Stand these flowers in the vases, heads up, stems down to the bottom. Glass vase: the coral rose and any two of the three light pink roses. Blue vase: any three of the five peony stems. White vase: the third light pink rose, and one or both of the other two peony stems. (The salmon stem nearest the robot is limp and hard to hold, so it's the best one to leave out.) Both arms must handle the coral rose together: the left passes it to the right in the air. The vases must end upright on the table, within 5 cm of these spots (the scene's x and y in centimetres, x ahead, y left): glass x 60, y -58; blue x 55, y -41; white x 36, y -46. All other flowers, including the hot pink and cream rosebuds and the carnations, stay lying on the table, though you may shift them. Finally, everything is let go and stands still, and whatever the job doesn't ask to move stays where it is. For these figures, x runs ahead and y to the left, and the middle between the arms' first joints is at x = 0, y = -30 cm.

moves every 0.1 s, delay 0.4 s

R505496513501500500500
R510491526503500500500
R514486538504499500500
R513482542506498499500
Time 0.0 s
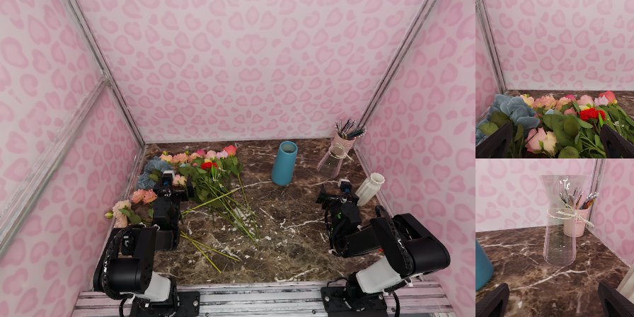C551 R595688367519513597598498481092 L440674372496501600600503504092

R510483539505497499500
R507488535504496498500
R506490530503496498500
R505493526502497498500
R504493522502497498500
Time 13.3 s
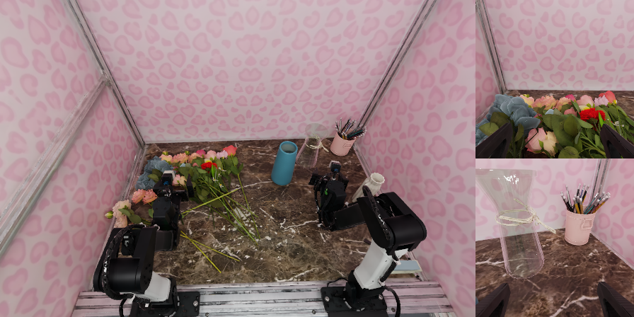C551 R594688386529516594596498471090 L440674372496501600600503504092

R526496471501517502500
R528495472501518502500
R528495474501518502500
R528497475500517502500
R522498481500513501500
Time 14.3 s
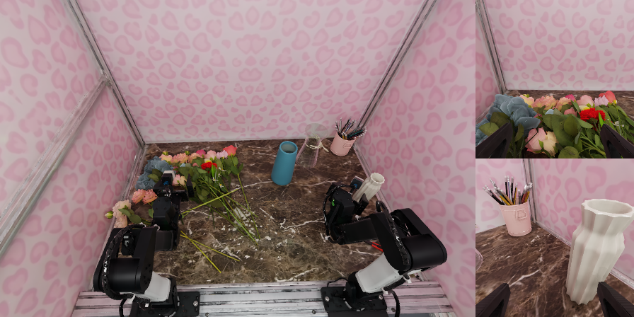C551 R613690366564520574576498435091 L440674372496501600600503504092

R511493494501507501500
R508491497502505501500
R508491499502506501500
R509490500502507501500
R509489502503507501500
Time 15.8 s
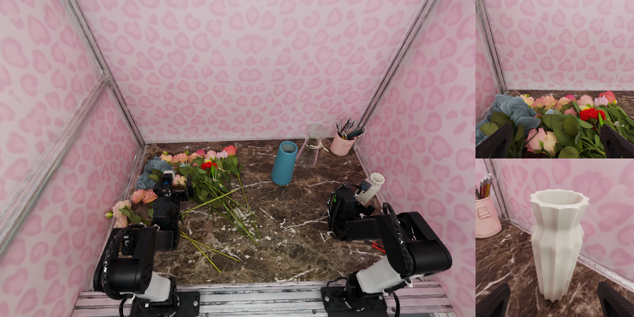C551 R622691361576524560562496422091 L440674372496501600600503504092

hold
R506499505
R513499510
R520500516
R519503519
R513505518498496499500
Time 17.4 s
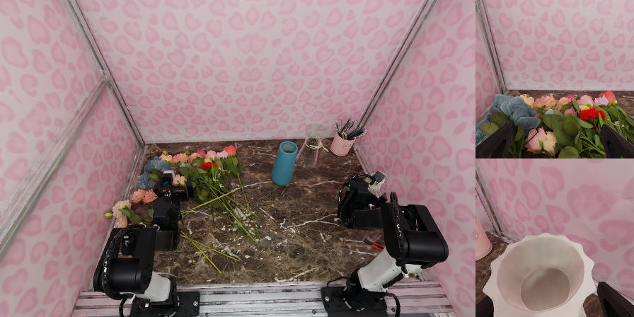C551 R635688368579522558559500419091 L440674372496501600600503504092

R500506507498497500500
R497508505497496499500
R497508504497497499460
R497508504497497499460
R497508503497497500464
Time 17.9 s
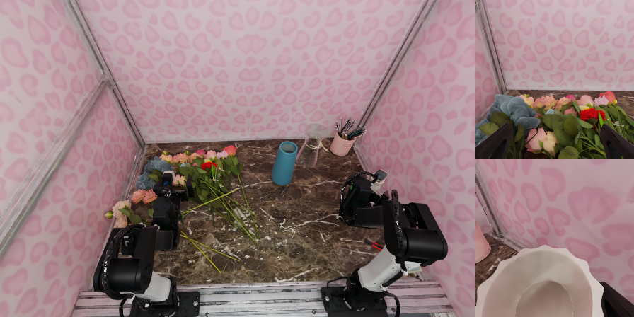C551 R637687370578522558559500420091 L440674372496501600600503504092

R497508502497498500477
R498508501497498500477
R498507501497498501477
R499507500497499501490
R498507500
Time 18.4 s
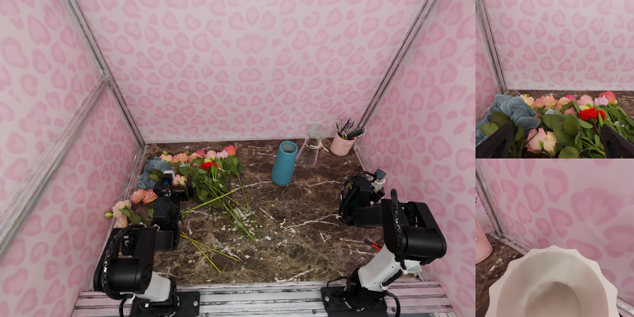C551 R637687371578522559560500420059 L440674372496501600600503504092

R498507499
R499507499
R499507499
R499507499
R499507499
R499507499
R499506499
R499506499
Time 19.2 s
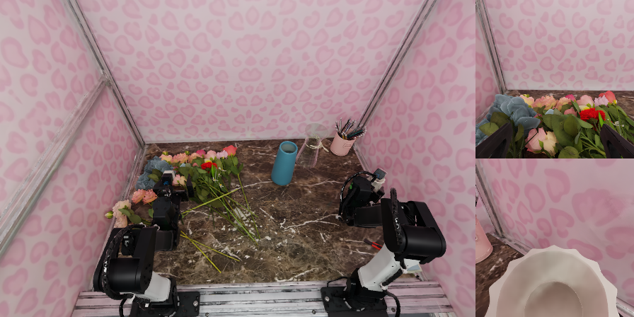C551 R636687371578521559561499421059 L440674372496501600600503504092

R499507499
R499507498
R499506498
R499496498
R499485499
R497472499499498501490
R496460497
R483459498503493499490
R472457501507488498490
R460457505512482497490
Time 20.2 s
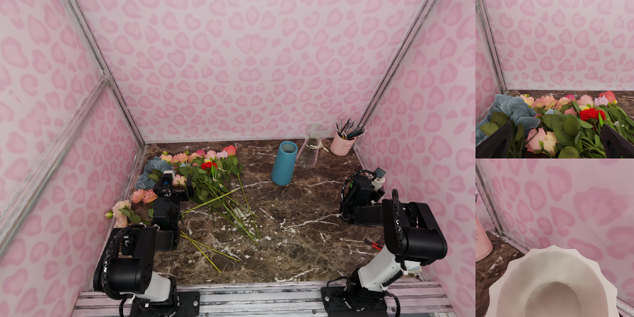C551 R636687372577525559562497421059 L440674372496501600600503504092

R456458505515480497490
R469458505516486497490
R469457507517485497490
R465457507517484497490
R470456506517486497490
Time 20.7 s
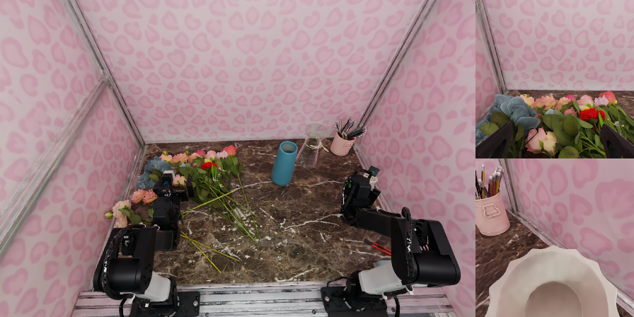C551 R626688369564536567574491434059 L440674372496501600600503504092

R466457507517484498490
R463457507517483498490
R470457507518486498490
R465457507518484499490
R463457507518483500490
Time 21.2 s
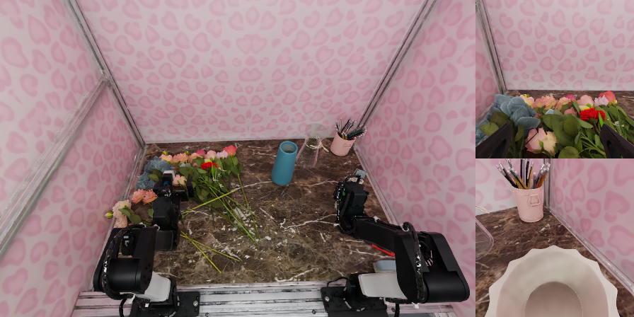C551 R612688369547538580587493452059 L440674372496501600600503504092

R468457506518485500490
R463457506517483500490
R461457506517482501490
R467457506517485500490
R464458506518484501490
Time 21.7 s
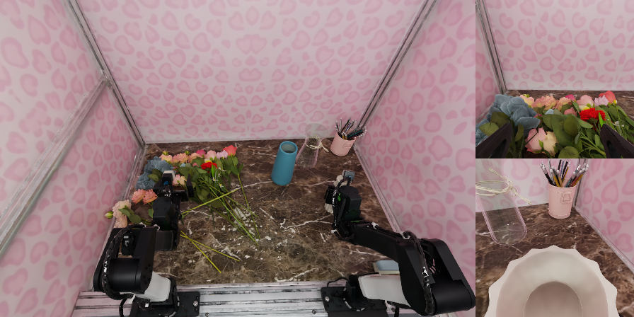C551 R600688369531538587595494469059 L440674372496501600600503504092

R461458506518482502490
R466457506518485502490
R461458506517483503490
R458458506517481503490
R465458507517484503490
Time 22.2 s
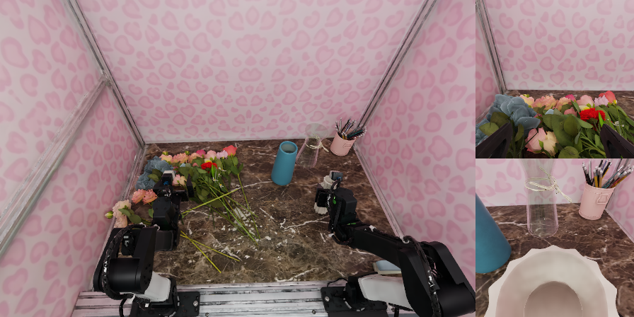C551 R585688368508539592600497493059 L440674372496501600600503504092

R461458508517482503490
R457458508517481503490
R461459508517483504490
R456459508516481505490
R457460507515481505490
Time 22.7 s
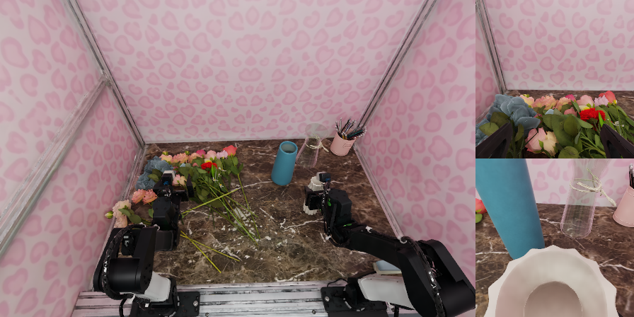C551 R572688367487538591599499515059 L440674372496501600600503504092

R462460507515484505490
R470466506515487505490
R478472506515491505490
R484478507515494505490
R488483505513496504490
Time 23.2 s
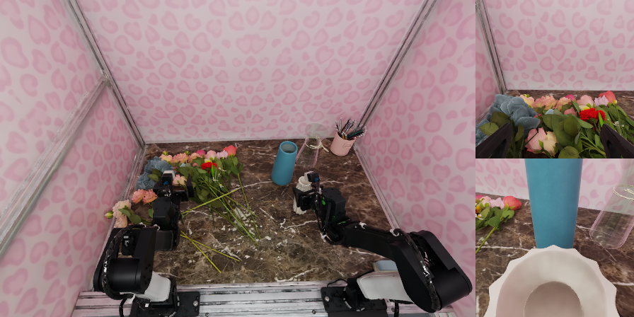C551 R559688367467537587594500535059 L440674372496501600600503504092

R492486503512498503490
R495490501510499502490
R496493499508499501490
R498496499507500501490
R499499498505500500490
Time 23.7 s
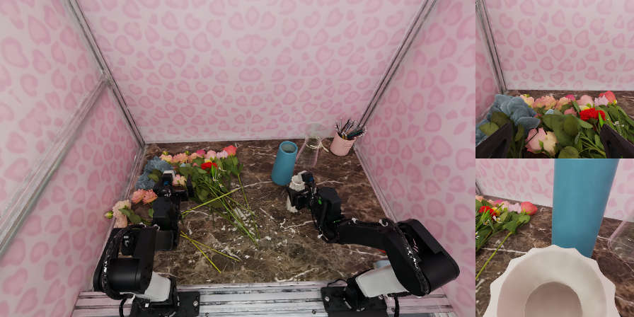C551 R553687368458531585590502544059 L440674372496501600600503504092

R499499498504500500490
R500502497503500499490
R500505496
R501505496
R501505496
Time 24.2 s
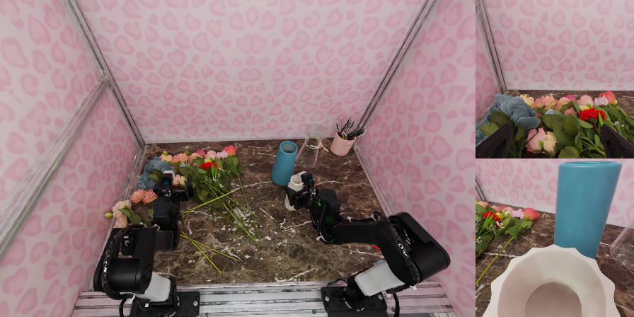C551 R552687369456526586589501545059 L440674372496501600600503504092

R501505496
R501506496
R502506496500501498533
R502506495500501498533
R501502497501501498525
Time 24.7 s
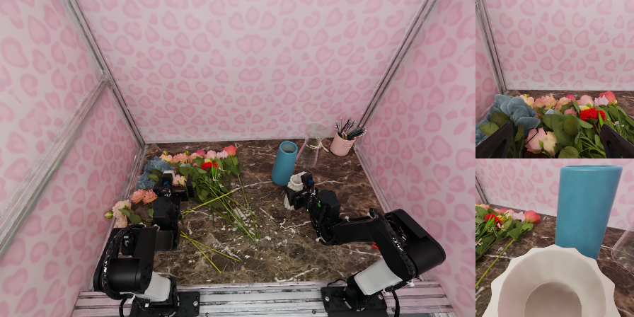C551 R552687370455523586589501546059 L440674372496501600600503504092

R500481504507502501500
R500476507509502502500
R500476507509501502500
R500478506508501502500
R500480506507501502500
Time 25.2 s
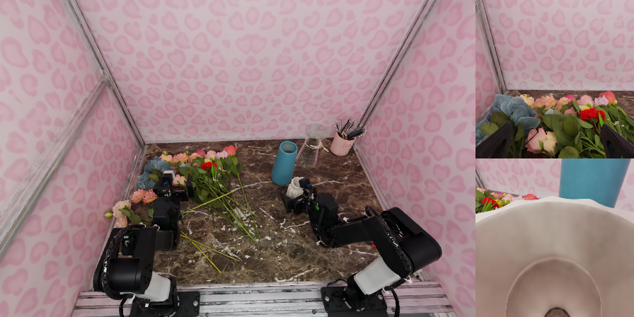C551 R552695367456532584589502546091 L440674372496501600600503504092

R500486505505501502500
R499492504503500501500
R499497502
hold
R500502500
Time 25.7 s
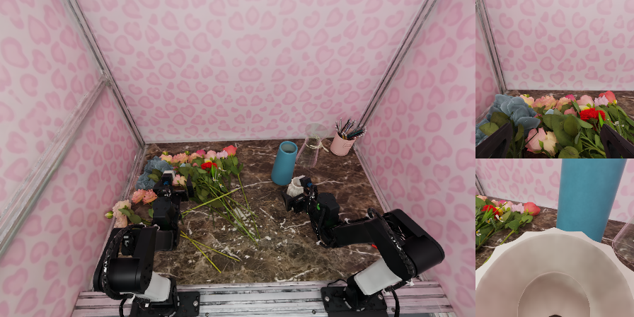C551 R552691367456527586589500545091 L440674372496501600600503504092

R500502499
R500502499
R500502500
R500502500
R501502500
R501502500
R501502500
R506503487 L515500502500504500500
R512504475 L530499504500509500500
R512505474 L529499504500508499500
R514505470 L532498506500509499500
R515507469 L535499507500509499500
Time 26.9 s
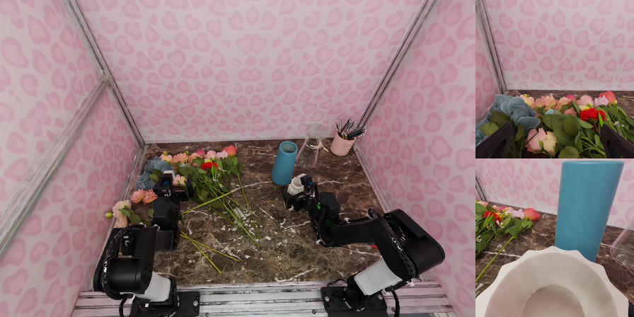C551 R552688368456524587589500545091 L440674372496501600600503504092

R518509461 L542499509500512499500
R520504463496498500500 L545500508499512499500
R522500467494496500500 L544499508499512499500
R522498469492494499500 L545499507499512499500
R511513475489493498500 L530502506499508499500
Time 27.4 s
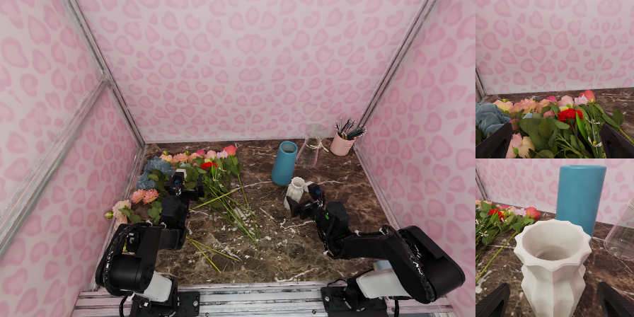C551 R556687360457522587589499545091 L451673374507501600600503493092

R510519478488490498500 L530503505498508499500
R513515482490488500500 L535503505498509499500
R521498482495487502500 L544500507499511499500
R508491484499487502500 L534501505498508499500
R502487484501484503500 L532503505498508500500
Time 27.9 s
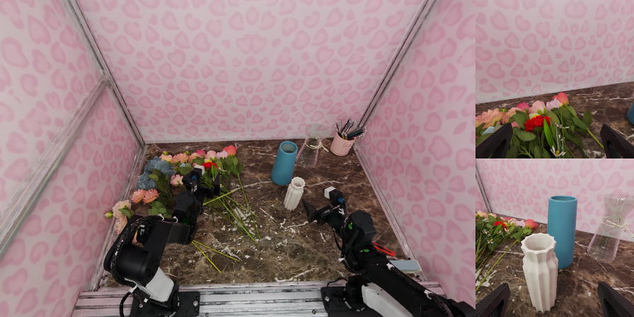C551 R567677349456515588589498545091 L470673377524500597597503476092

R502486482501482503500 L534503505498508500500
R513481482503484504500 L543504507498510500500
R504483485503486503500 L533504504498508500500
R495488484502485503500 L533504504497508500500
R493493484500486503500 L536504504497509500500
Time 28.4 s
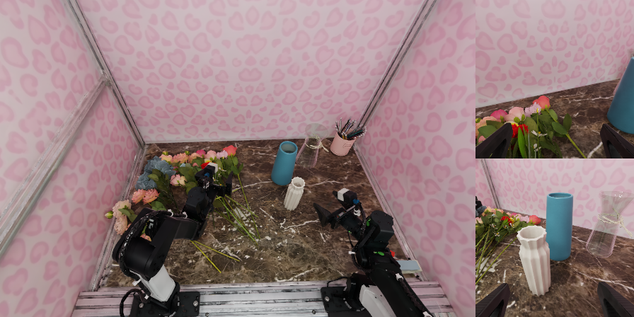C551 R577674346450516585586499551091 L483672379534500594594502466092

R501492485500489503500 L544503506498510500500
R500494489499492502500 L534505503498508500500
R495498492499493502500 L533507503497508500500
R493502494498494503500 L536506505497509500500
R495503495498496503500 L544504507498510500500
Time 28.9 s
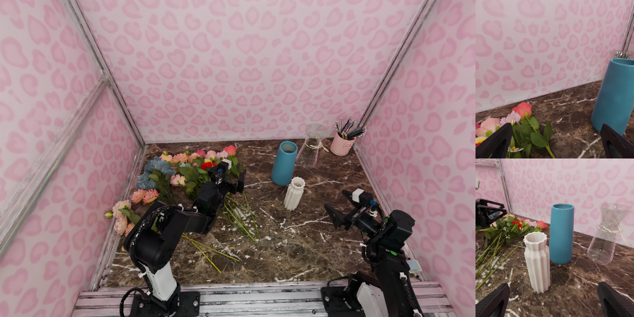C551 R583668342442511580581499559091 L498671381544500590590502456092

R496503496497497502500 L535505504498509500500
R497504497497498502500 L535507503497509501500
R497503498498498502500 L536507505497509501500
L544505508497510501500
L534507504497508501500
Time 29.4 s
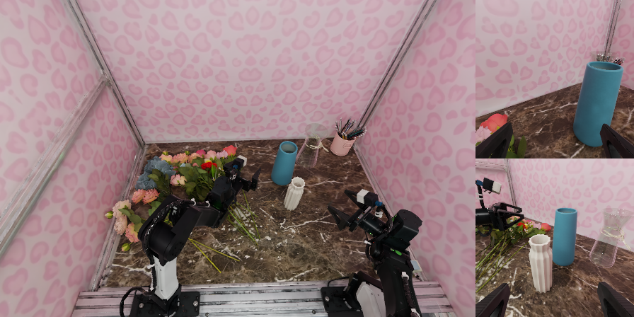C551 R583666340438510578578498562091 L511671384552499585585502448092

L532509503497508501500
L527509504497507501500
L529508506497507501500
L526507505497506501500
L524507502497506501500
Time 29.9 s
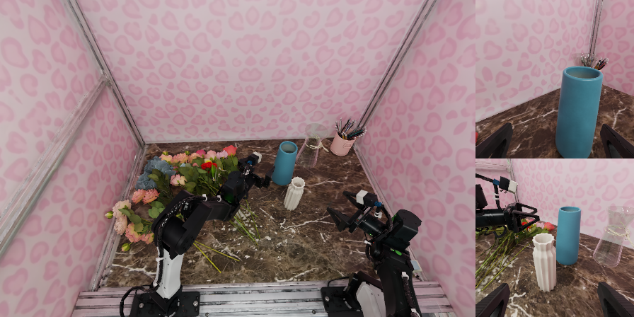C551 R582667339436510576577500564091 L526671386561499579579502439092

L517508501497505501500
L513509502497504501500
L512509503497503501500
L513508504498503500500
L514507503498503500500
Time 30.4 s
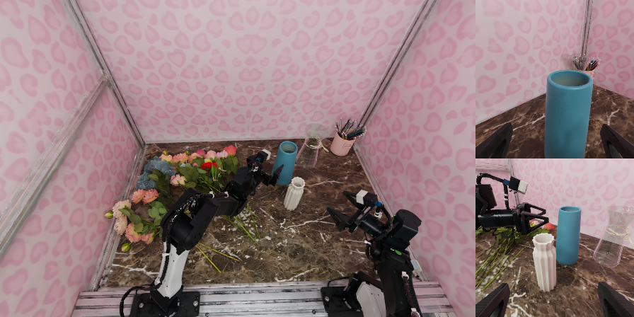C551 R582667340436510576577500564091 L534670389566500576576502435092

L514507503498504500500
L513506502498504500500
L510506501498503500500
L507507500498503501500
L506508499498502501500
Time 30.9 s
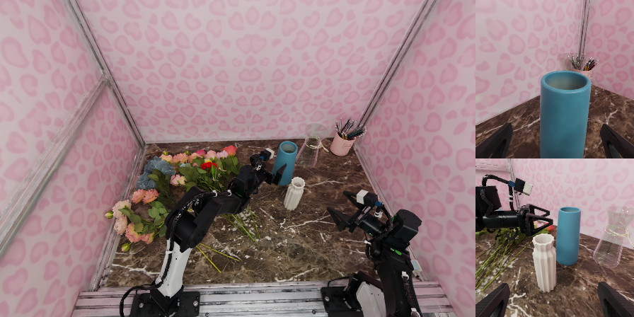C551 R582666340436510576577500564091 L538671390567500574574502433092

L505507500498502501500
L505507500
L505506500
L504506499
L503504499
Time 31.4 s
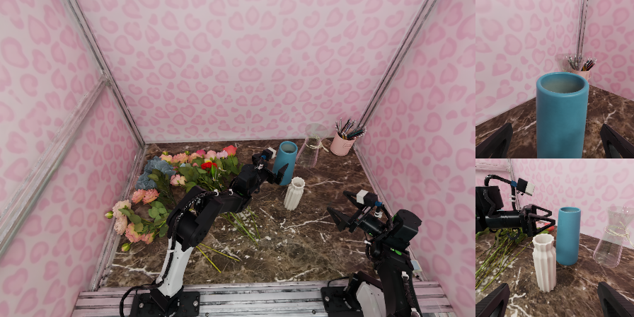C551 R582666340436510576577500564091 L540671391568500573573501432092

L501501499
L501500500
hold
hold
hold
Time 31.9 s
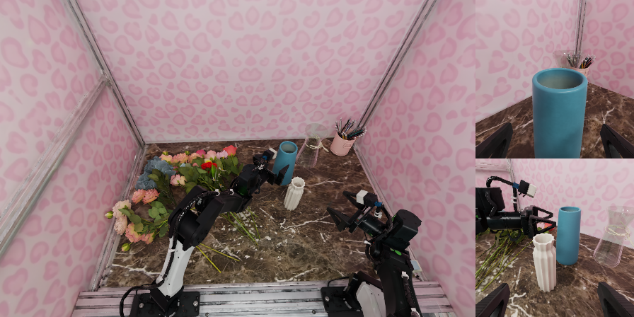C551 R582667340436510576577500564091 L541673391569502572572501431092

hold
L505499506
L512499511
L518500517
L520503518
L515505515
L511506513
L509505511
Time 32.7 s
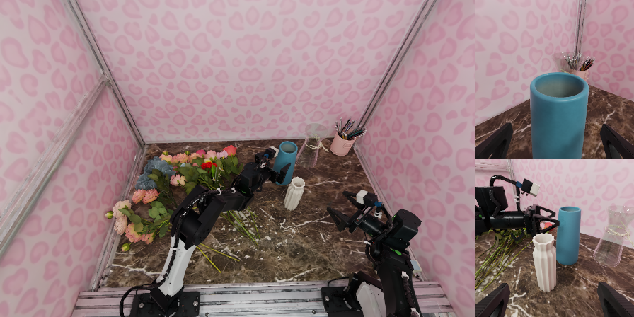C551 R582667340436510576577500564091 L542672393570501572572501430092

L508504511
L507504509
L506505508
L503505506
L502504506
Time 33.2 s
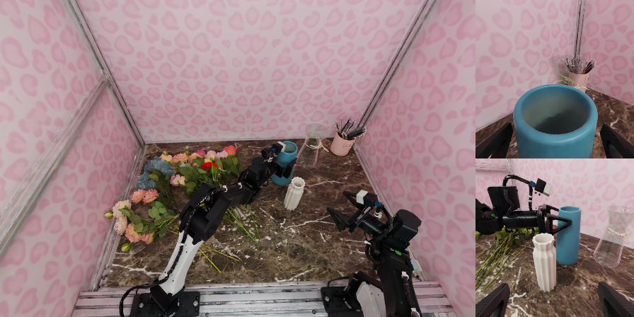C551 R582667340436510576577500564091 L550672399571500571571501429092

L503504506
L504502508
L503503506
L501503504
L499504502
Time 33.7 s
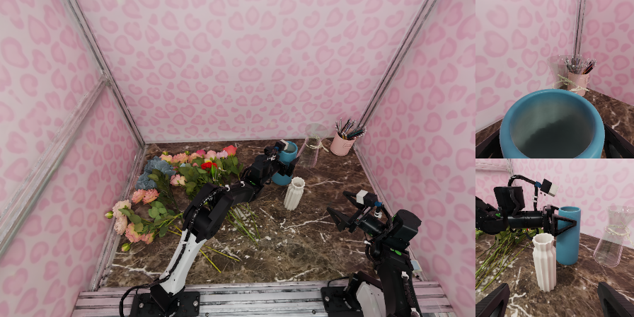C551 R582667340436510576577500564091 L553672401571501570570501429092

L498503502499498500463
L498502502499498500463
L499503502499499500478
L499502501500499501478
L499503501500500501478
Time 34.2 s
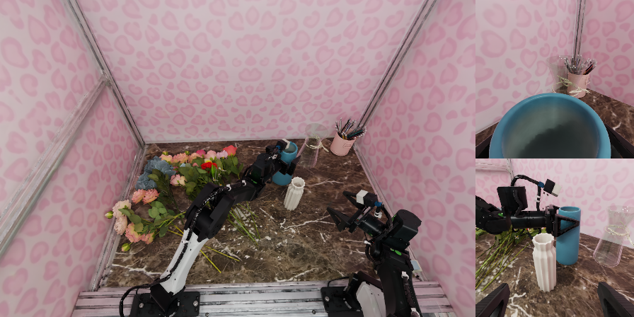C551 R582667340436510576577500564091 L554672403571501571571501429084

L500502501
L500502501
L500502501
L499503501
L499502500
L499502500
L500502500
L500502500
L500502500
L500502500
L500502500
L500502499
L501502499
L501492499
L500483500
L499470501
L498457500
L488456510501497499490
L478455520502495498490
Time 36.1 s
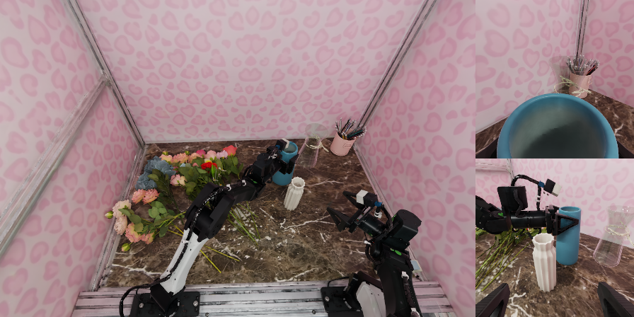C551 R582667340436510576577500564091 L554672403570501572572500430077

L478455518503495497490
L469457527505493496490
L464459532506491495490
L466459531507491495490
L471466526509492495490
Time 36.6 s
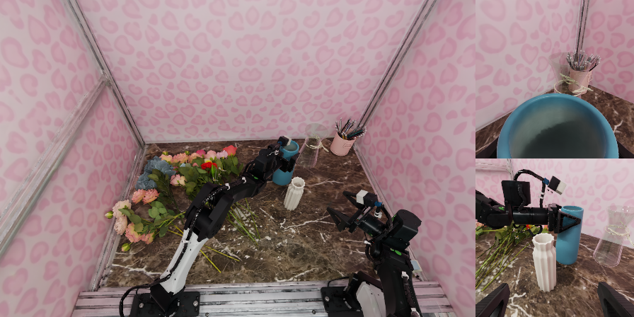C551 R582667340436510576577500564091 L554672405570508571571500429077

L479472519510493494490
L487478512510495494490
L490482508509495494490
L490484507508495495490
L490487507507496495490
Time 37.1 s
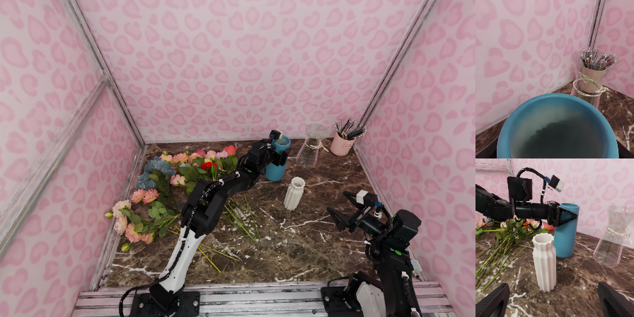C551 R582667340436510576577500564091 L547672412567511573574498433077

L490490506506496496490
L490493506506496496490
L490495506505496497490
L490497506504496497490
L490500506503496498490
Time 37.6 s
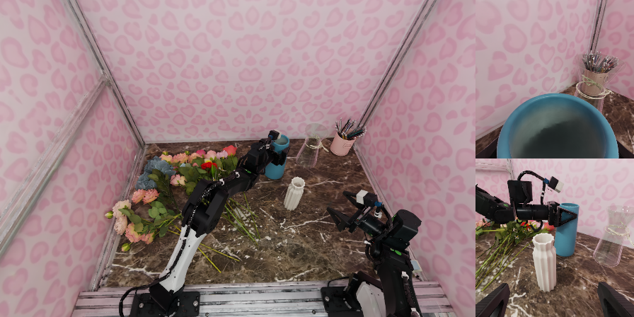C551 R582667340436510576577500564091 L546672413567508574574499433077

L490500505503496498490
L490500505502496498490
L490500505502496499490
L490500505501496499490
L490500505501496499515
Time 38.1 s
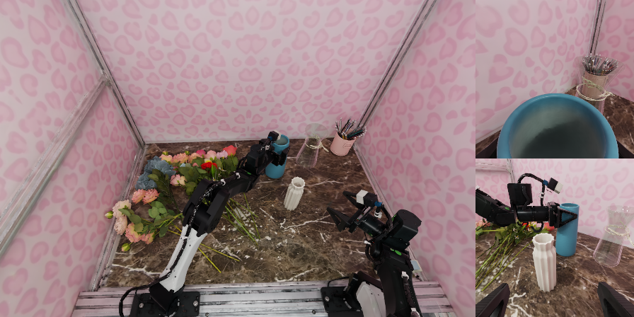C551 R582667340436510576577500564091 L546672413567504574574500433077

L490500505501496499515
L490499505501496499513
L494496503501498498500
L497493501
L498493501
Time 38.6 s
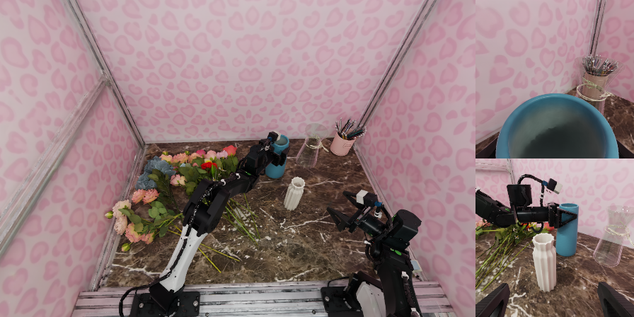C551 R582667340436510576577500564091 L546672413567503575575500433078

L498493502
L498494502
L498494502
L498494501
L498494501
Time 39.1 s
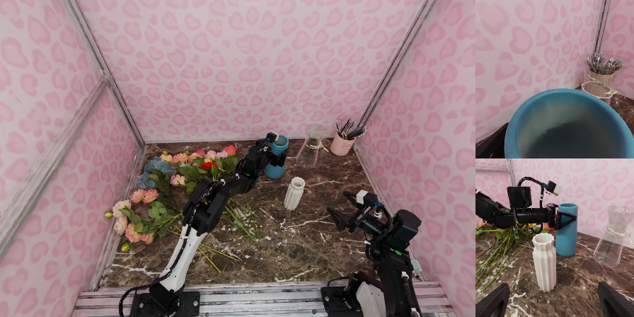C551 R582667340436510576577500564091 L544674414565503576576501435091

L498495501
L499495501
L499496500
L500497500
L500496500
L500497500
L500497500
L500497500
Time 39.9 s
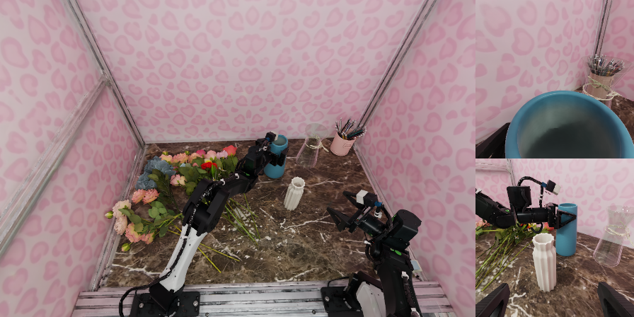C551 R582667340436510576577500564091 L544673415564502577577500436091

L500497500
L500497500
L500497500
L500497500
L500497500
L492491490
L483484479
L475478470
L472469468501499499500
L476467471503499498500
L481474475499496496500
L488485476493494494500
L493496479487492493492
L495503482482489491492
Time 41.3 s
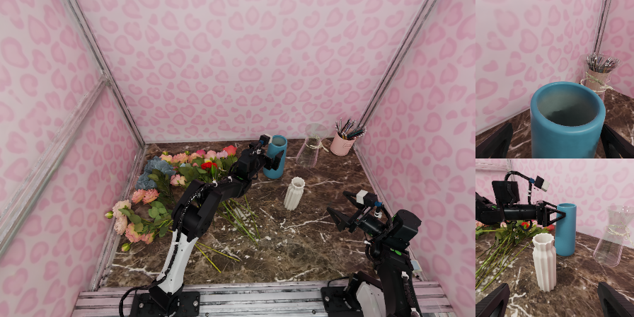C551 R582667340436510576577500564091 L535669407563504578578499437091

L497507482480488491492
L497511482478487491500
L492515481477486491493
L489516481476486491495
L485518479476485491493
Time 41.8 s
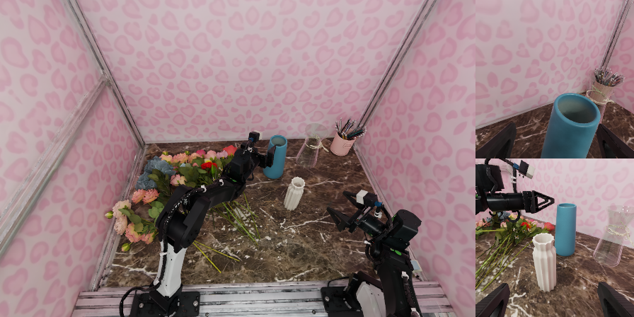C551 R582667340436510576577500564091 L527661402554503584584489446084

L484519478477485491495
L482521476477485491493
L481523475476485491500
L479524473476485491494
L477524472476485491500
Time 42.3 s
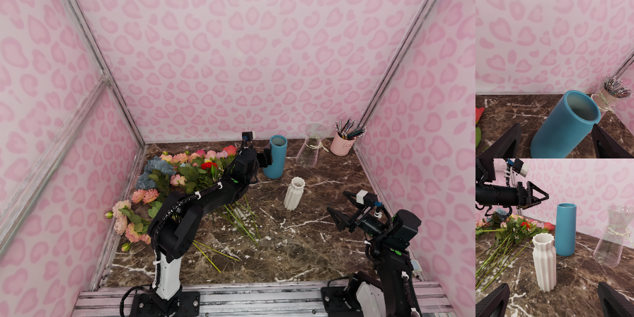C551 R582667340436510576577500564091 L522660399539515591588466468074

L476525470477485492493
L474526469477485492495
L472528468476485492493
L470529467476484492495
L468529465476484493493
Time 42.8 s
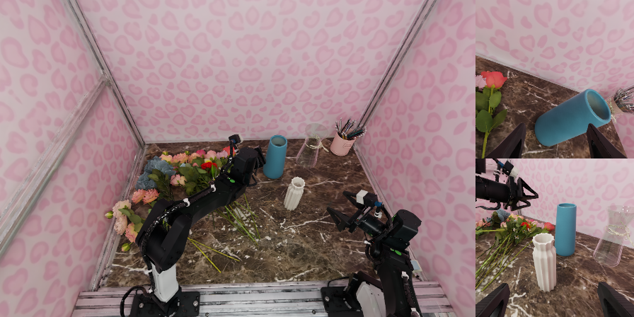C551 R582667340436510576577500564091 L512662392522532592584446499063

L465529466476483493495
L462529466476483493493
L461528465476483493495
L461528463476483493493
L462528461476484492495
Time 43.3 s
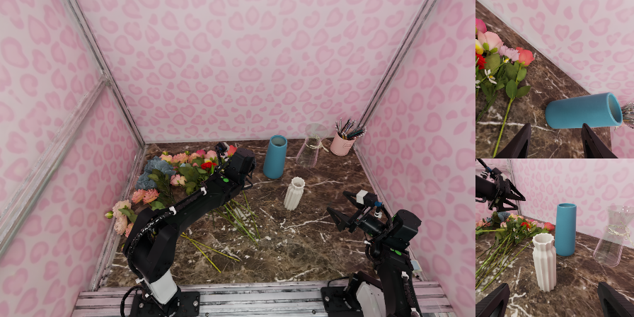C551 R582667340436510576577500564091 L502665384511550586572436527052

L463529459475485491493
L463531458475485491495
L464532457474486491493
L465532456474486491495
L466531456474486491500
